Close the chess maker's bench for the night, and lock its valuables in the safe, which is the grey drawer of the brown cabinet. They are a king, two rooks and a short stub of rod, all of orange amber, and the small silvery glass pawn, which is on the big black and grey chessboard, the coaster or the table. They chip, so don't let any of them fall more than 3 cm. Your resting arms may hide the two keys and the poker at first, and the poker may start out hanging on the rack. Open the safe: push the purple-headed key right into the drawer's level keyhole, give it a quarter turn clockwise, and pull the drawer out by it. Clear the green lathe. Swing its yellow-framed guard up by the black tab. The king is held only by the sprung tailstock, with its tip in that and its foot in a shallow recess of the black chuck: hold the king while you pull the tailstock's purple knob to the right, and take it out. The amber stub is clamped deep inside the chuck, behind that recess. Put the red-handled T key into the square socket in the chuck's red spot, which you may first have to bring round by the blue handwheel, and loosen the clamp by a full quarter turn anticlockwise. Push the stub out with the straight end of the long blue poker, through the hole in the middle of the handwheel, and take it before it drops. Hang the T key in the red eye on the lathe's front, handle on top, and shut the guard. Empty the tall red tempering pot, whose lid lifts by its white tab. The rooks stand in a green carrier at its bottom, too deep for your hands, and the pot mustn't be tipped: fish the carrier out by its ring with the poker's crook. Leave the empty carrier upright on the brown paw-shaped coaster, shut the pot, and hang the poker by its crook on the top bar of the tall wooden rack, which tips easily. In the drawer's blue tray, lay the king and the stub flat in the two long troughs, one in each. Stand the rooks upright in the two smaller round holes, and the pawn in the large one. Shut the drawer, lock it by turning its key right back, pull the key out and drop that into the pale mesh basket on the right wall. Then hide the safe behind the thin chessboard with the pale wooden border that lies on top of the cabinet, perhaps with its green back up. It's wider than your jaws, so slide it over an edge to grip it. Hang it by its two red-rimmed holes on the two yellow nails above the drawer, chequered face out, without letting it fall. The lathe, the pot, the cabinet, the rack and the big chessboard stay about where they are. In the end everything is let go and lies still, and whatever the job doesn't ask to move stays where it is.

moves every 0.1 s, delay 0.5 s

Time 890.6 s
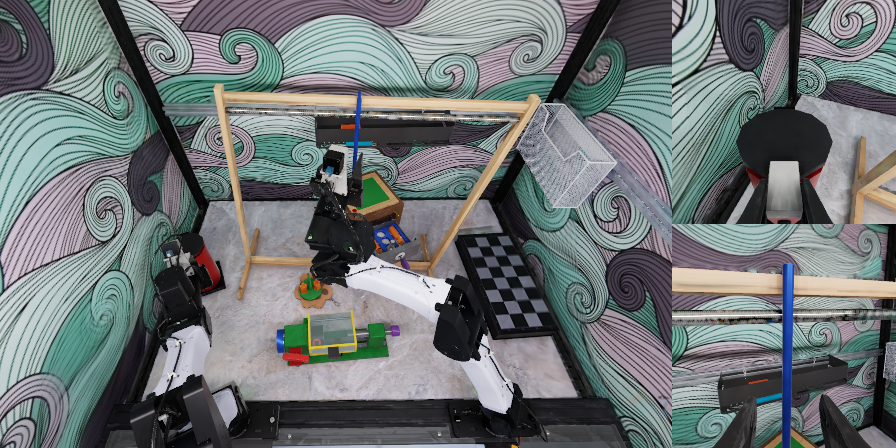C550 R505600380531464588595502468041 L398673365461527588592501540022

R495511495496500498500 L502519495495500497500
R495512498496500498500 L502519495495500497500
R495511498496500498500 L502519495495500497500
R495510498496500498500 L502518495495500497500
R495509498497500498500 L502518495495500497500
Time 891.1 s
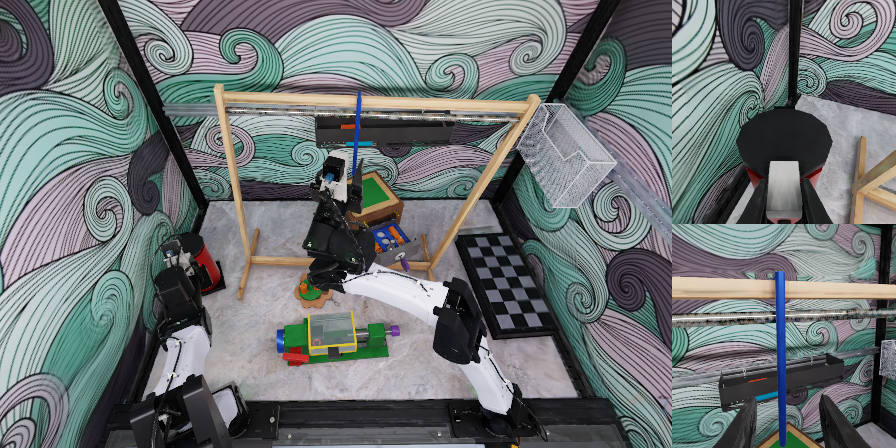C550 R505600376532464588594503467041 L398673365461527588592501540022

R496507498497500498500 L502518495495500497500
R498504499 L502518495495500498500
R499502500 L502518495495500498500
L502518495495500497500
L502518495495500497500
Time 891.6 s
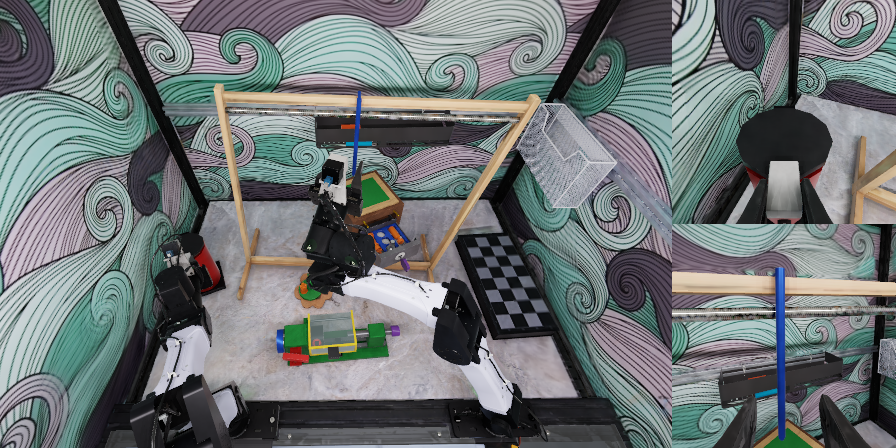C550 R504601375531465588594502467041 L398674365461527588592501540022

L502518495495500498500
L502518495495500498500
L502518495495500498500
L502518496501500500500
L502519496507500503500
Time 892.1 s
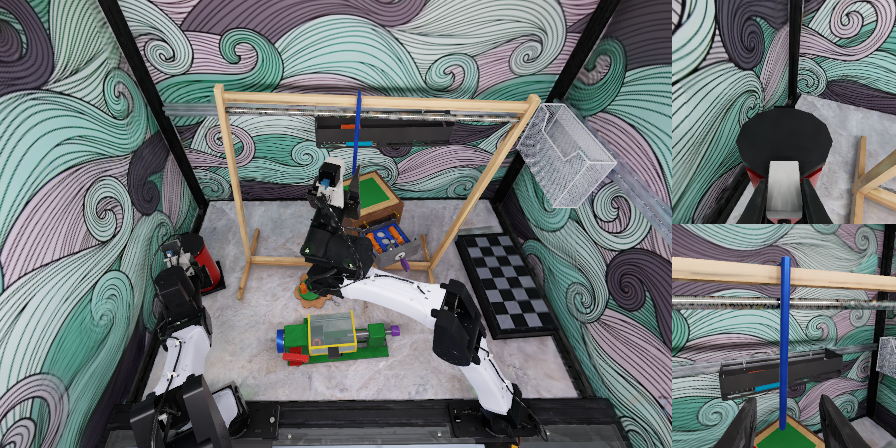C550 R504603375531467589594500467041 L398674365461527588592501540022

L501520497511500505500
L501517499514500505500
L501508499511500504500
L501507498505500502500
L502509496
L502512496497500498500
L502513496496500498500
L502512496496500498500
